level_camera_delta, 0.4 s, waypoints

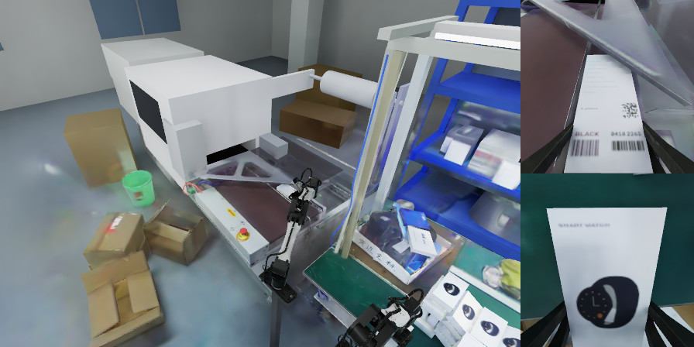R 557 1221 527, 18 98 12, 56 0 -83, 80. L 227 1160 1366, -50 58 65, 78 -2 62, 81. Camera 1244, 0 59 81, 100 0 0

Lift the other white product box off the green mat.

R496467503502502502478 L482509535499505500481
